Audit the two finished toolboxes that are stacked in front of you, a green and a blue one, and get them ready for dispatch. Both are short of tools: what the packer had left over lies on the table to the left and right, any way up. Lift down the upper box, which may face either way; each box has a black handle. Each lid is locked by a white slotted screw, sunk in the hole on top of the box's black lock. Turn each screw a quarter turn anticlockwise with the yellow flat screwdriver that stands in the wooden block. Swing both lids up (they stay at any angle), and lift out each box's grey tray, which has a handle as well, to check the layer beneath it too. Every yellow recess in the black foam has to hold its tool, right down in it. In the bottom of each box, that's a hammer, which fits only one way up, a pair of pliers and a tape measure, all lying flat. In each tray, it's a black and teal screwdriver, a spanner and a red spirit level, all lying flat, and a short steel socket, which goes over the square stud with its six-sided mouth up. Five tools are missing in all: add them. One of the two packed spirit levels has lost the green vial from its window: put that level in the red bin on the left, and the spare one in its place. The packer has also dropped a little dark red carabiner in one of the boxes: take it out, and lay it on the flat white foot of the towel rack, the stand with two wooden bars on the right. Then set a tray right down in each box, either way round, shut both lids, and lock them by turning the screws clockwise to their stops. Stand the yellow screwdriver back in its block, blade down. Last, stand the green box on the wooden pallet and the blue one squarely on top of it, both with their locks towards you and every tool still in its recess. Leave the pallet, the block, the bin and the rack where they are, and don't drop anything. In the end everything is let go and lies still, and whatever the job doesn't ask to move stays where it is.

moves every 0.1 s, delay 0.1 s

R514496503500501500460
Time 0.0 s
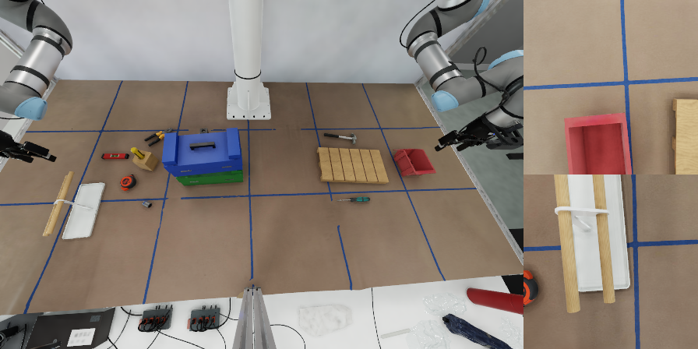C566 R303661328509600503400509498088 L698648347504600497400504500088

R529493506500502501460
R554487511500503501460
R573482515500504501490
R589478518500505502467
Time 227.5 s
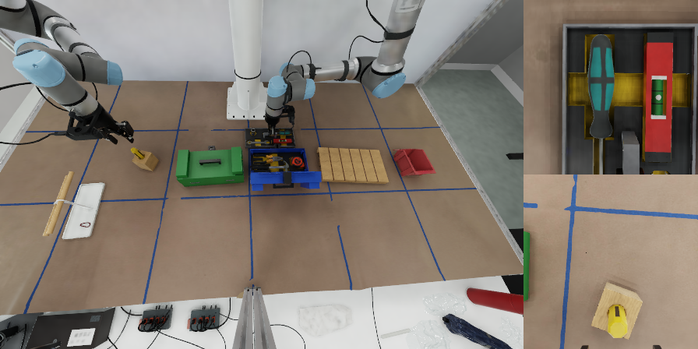C566 R371658351500600500401500487059 L522698398500600500506500400013

L500500500500500500487
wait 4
L500494500
L500488500
L500479500
L500472500
L501462494
L502454489
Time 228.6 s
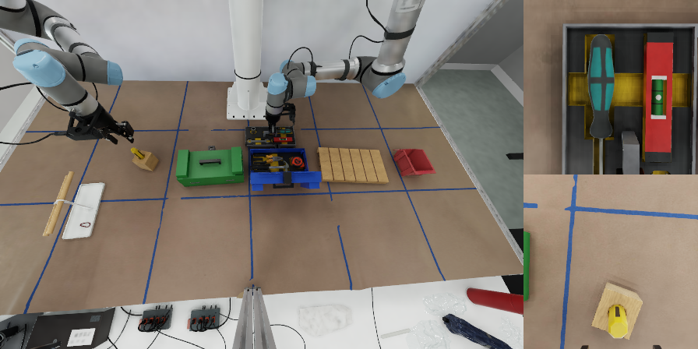C566 R371658351500600500401500487059 L522694398500600500506500400013

L505447475
L508443463
L512450448
L515458435
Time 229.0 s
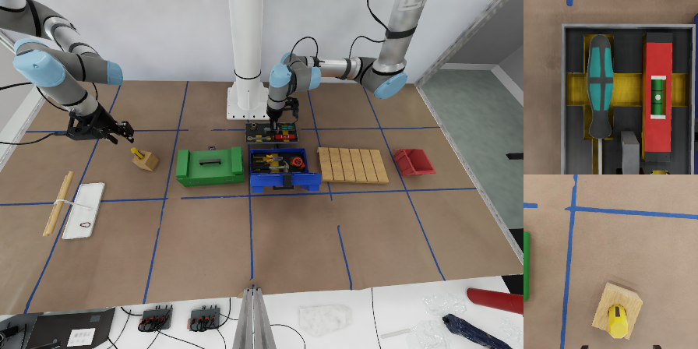C566 R371658351500600500401500487059 L523682393500600500506500400013

L517473428
L518486422
L519503422
L518516423
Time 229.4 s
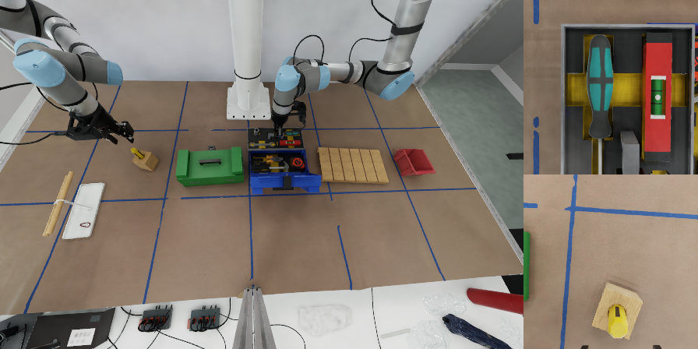C566 R371658351500600500401500487059 L527675377500600500506500400013

L515524435
L512528446
L509527464
L505524478
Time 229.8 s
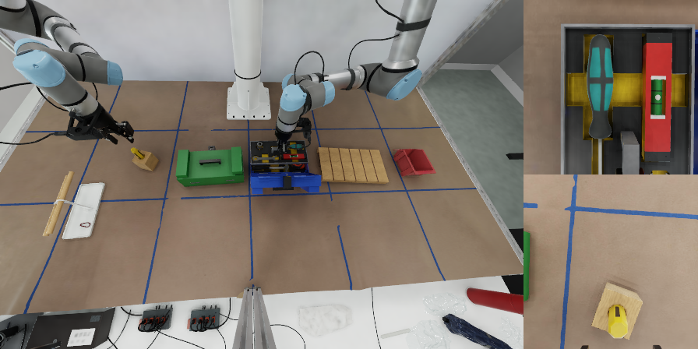C566 R371658351500600500401500487059 L531679361500600500506500400013

L503517488
L501511494
L500506497
L500503498
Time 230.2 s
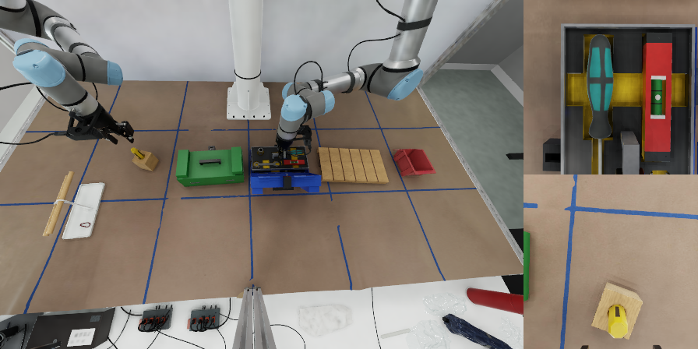C566 R371658351500600500401500487059 L532684357500600500506500400013

hold
hold
hold
hold
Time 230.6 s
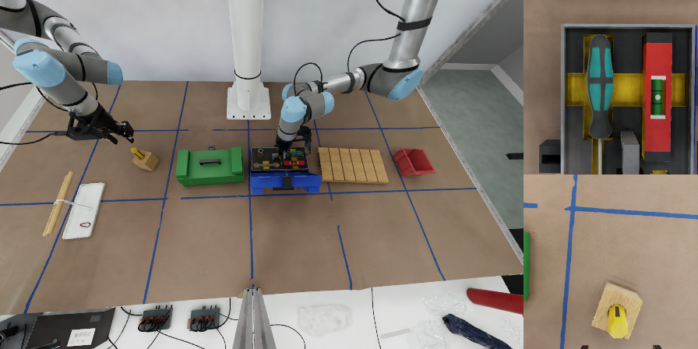C566 R371658351500600500401500487059 L532685356500600500506500400013

hold
L500499500498500500490
L499499500497500499490
L499500500497500499490
L499502502
L500504502
L500504502
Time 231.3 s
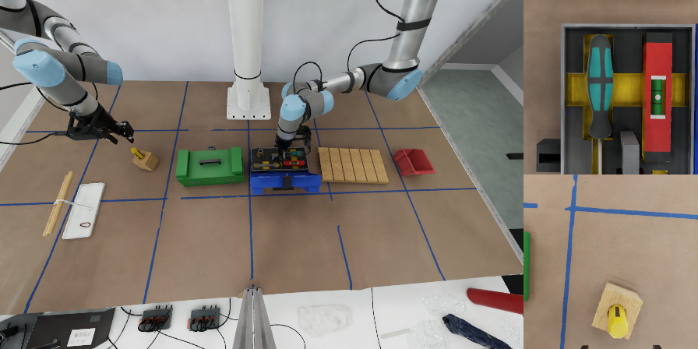C566 R371658351500600500401500487059 L532684356501600498506498400013

L500504502
L500505501
L500506501
L501506501
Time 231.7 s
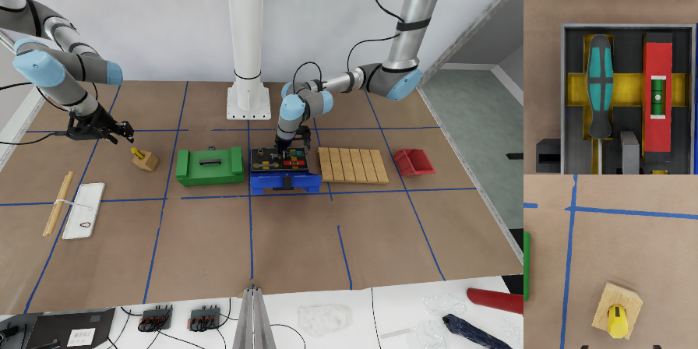C566 R371658351500600500401500487059 L532685356501600497506497400013

L501507501
L501506501
L501506501
L501506502
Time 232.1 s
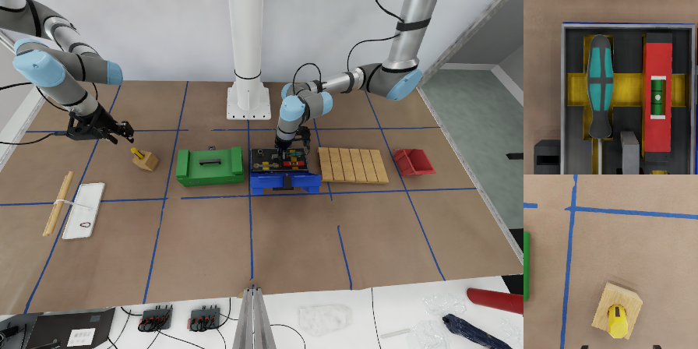C566 R371658351500600500401500487059 L532686356501600497506497400013

L501506502
L500507502
L500506502
L500500500
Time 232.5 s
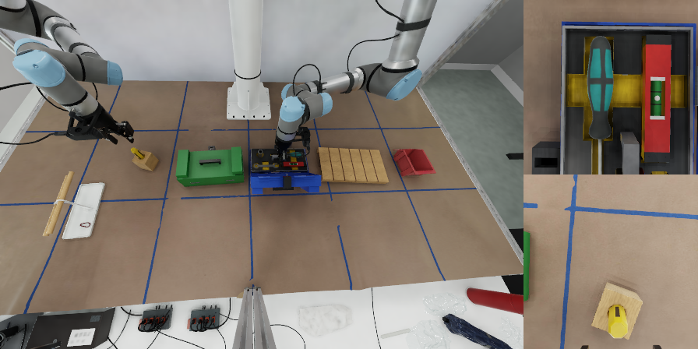C566 R371658351500600500401500487059 L532687356501600497506497400013

L500500500
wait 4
L500499500
L500497500
L501494501
L502492502
L501492502
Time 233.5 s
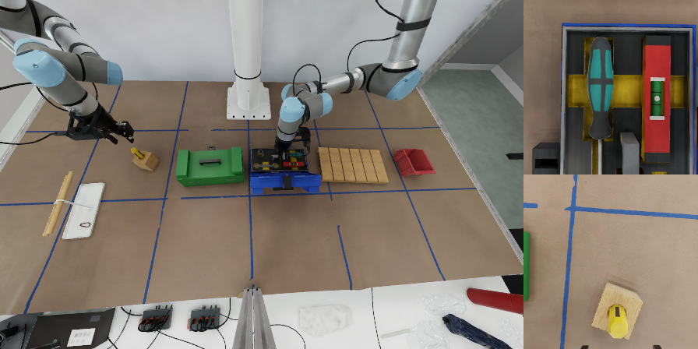C566 R371658351500600500401500487059 L532686356501600497506497400013

L502494502
L502497502
L502499501
hold
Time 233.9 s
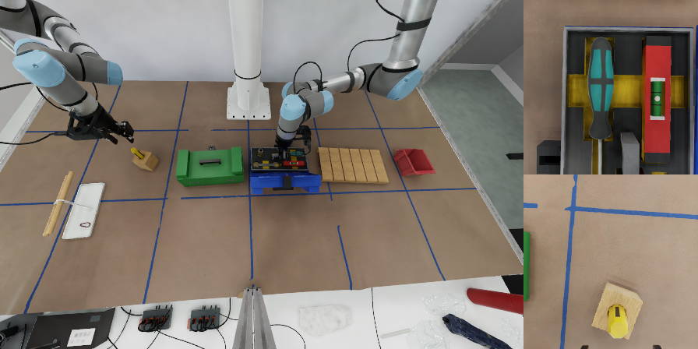C566 R371658351500600500401500487059 L532685356501600497506497400013

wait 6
L499500500499500498490
L499500500499499496490
L499501501499499496490
L498502501
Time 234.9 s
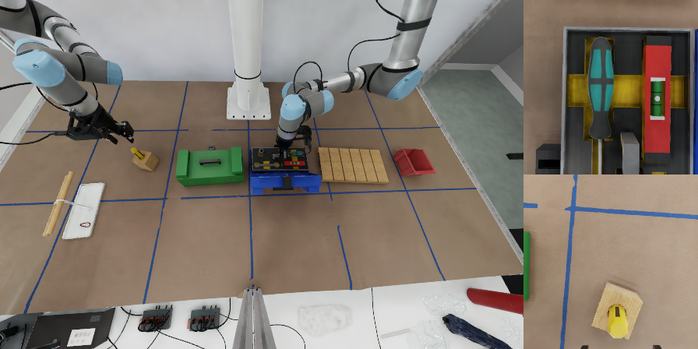C566 R371658351500600500401500487059 L533685356503600497507497400013

L498503501
L498504501
L499504501
L499505501
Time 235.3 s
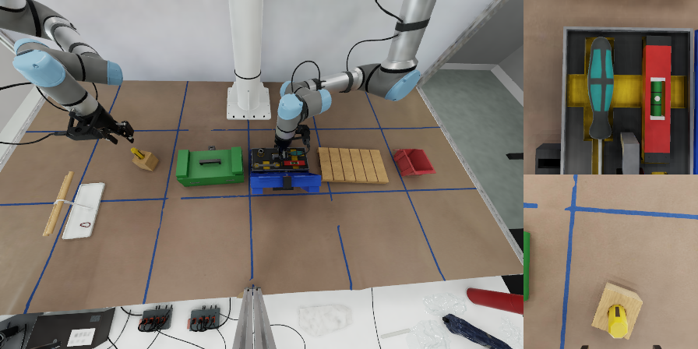C566 R371658351500600500401500487059 L533685356504600496507496400013

L499505501
L499505501
L499505501
L499505501
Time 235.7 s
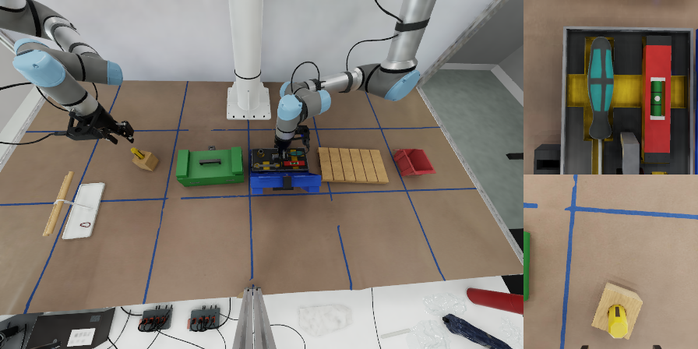C566 R371658351500600500401500487059 L533686356505600496507496400013

L499505501
L500500500
L500500500
hold
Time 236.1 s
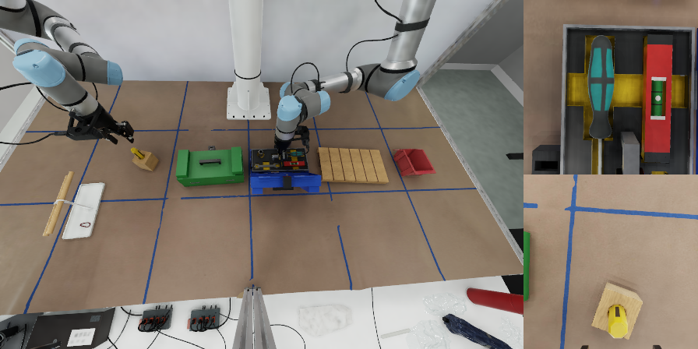C566 R371658351500600500401500487059 L533686356505600496507496400013

hold
L500498500
L500497500
L500494502
L499492503
L499493503
L499495503
L499498502
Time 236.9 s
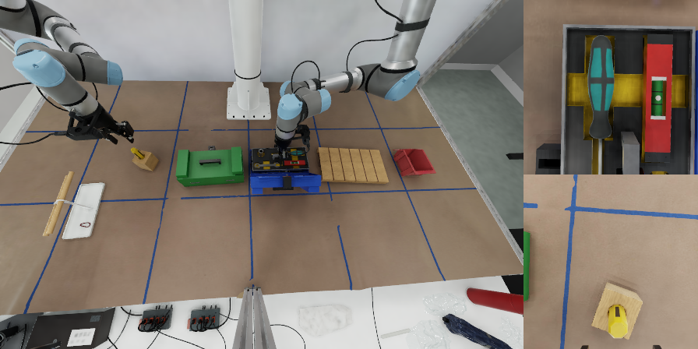C566 R371658351500600500401500487059 L533685356505600497507496400013

hold
hold
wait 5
L501501499501500502490
L501502499502500503490
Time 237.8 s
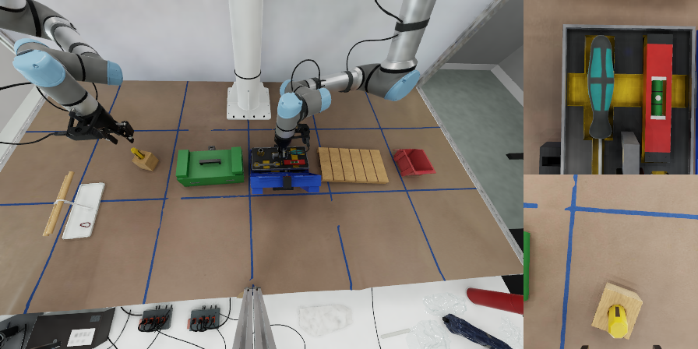C566 R371658351500600500401500487059 L532684357505600497507496400013

L501503499502500503490
L502503498
L501503498
L501503499
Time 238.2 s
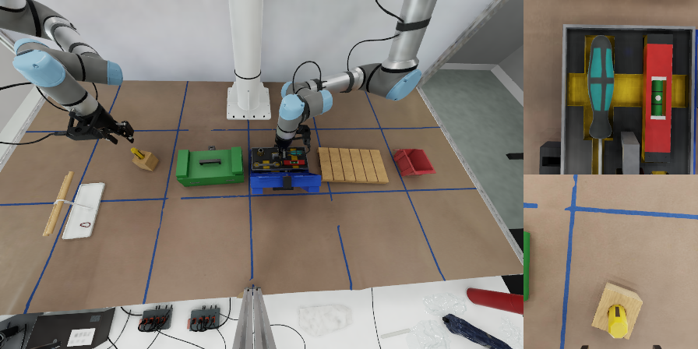C566 R371658351500600500401500487059 L532685357502600498507498400013

L501503499
L501503499
L501503499
L500503499
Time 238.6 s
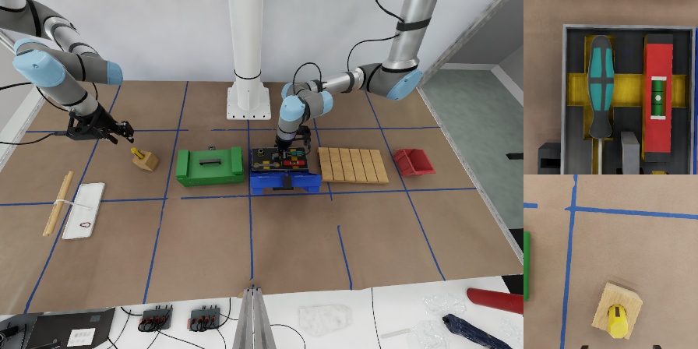C566 R371658351500600500401500487059 L532686357502600498507498400013

L500500500
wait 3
L500497500
L500496500
L500494500
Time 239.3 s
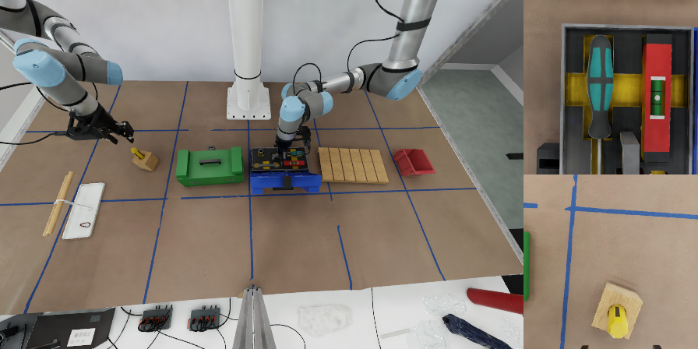C566 R371658351500600500401500487059 L533686357502600498507498400013

L500493499499500499490
L500493499
L500494498
L500496498
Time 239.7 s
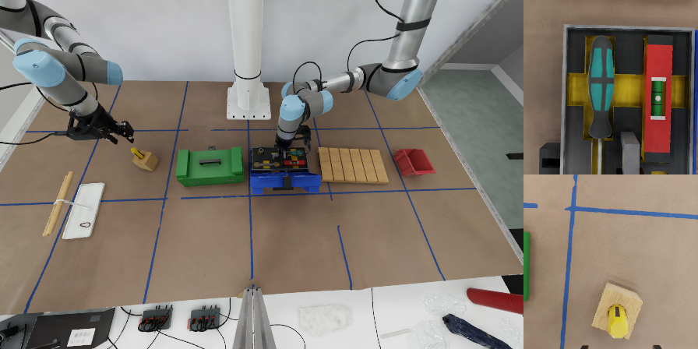C566 R371658351500600500401500487059 L533685357502600498507498400013

L499497499
L499497499
L499498499
L499498499
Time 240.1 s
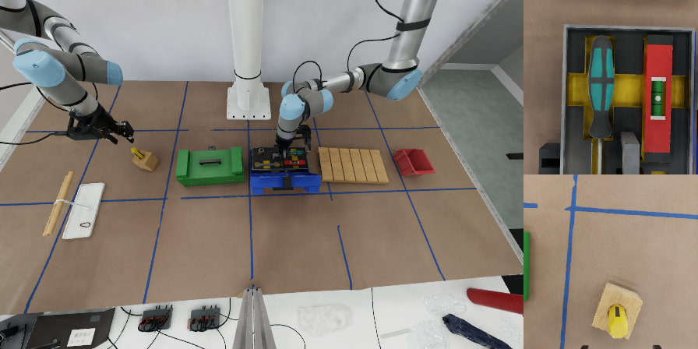C566 R371658351500600500401500487059 L533685357503600498507497400013

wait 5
L500502501
L500503501499499500490
L500504501
L500504501499499499490
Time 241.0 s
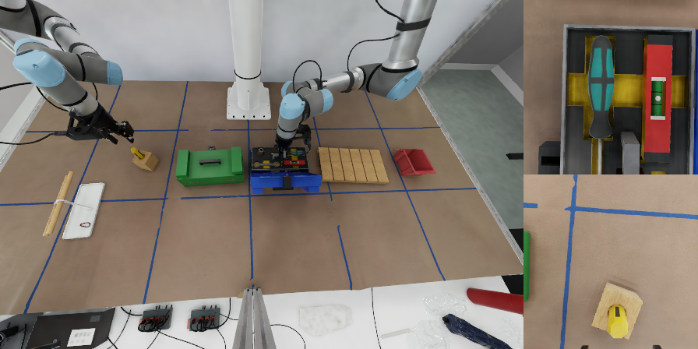C566 R371658351500600500401500487059 L533684356503600497507497400013

L500505502
L500505501
L500506501
L500506501
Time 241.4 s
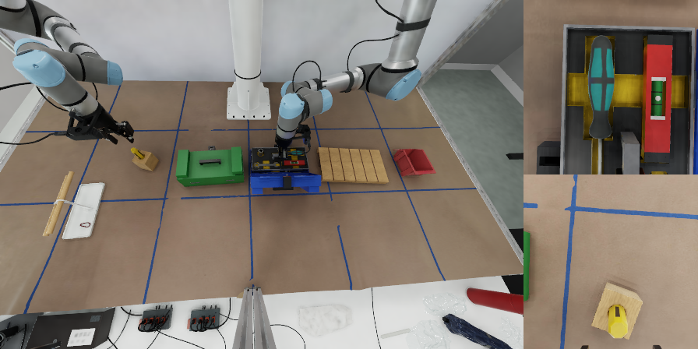C566 R371658351500600500401500487059 L532685356503600496508496400013

L500505501
L500505501
L500505501
L500506501
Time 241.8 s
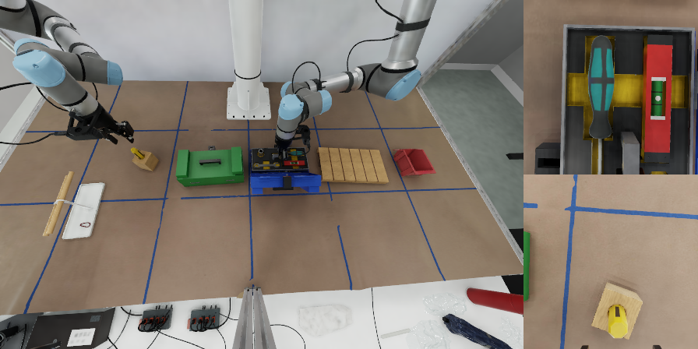C566 R371658351500600500401500487059 L533685356503600496508496400013

L500506501
L500506502
L500500500
L500500500
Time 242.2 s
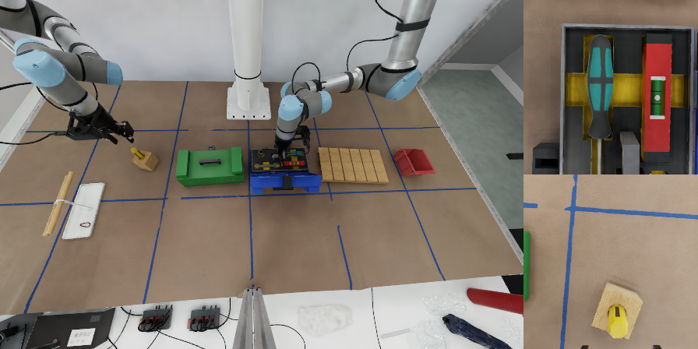C566 R371658351500600500401500487059 L532686356503600496508496400013

hold
hold
hold
hold
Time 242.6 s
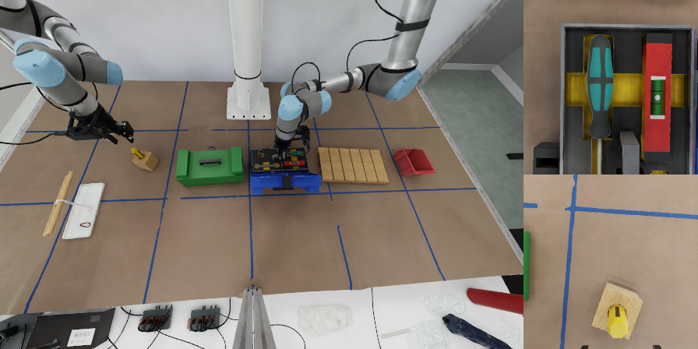C566 R371658351500600500401500487059 L532686356503600496508496400013

hold
L501499500
L500498500
L501497502
L500496503
L500496503
L500497503
L500499502
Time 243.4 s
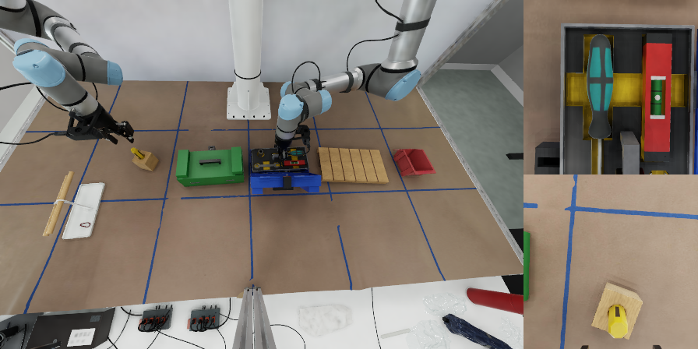C566 R371658351500600500401500487059 L532685356504600497508496400013

L500500502
hold
hold
hold
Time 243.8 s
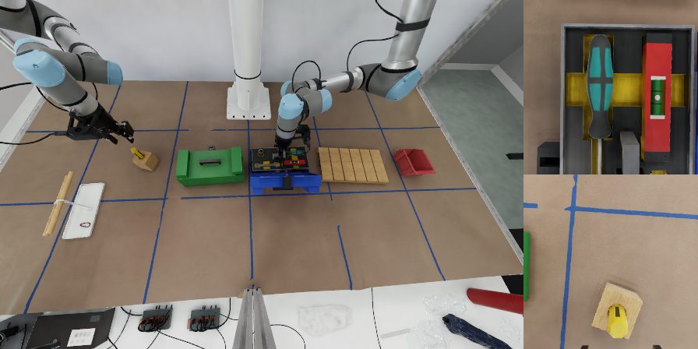C566 R371658351500600500401500487059 L533685357504600496508496400013

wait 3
L500499500499501501490
L500499499499502502490
L500500499
L500501499
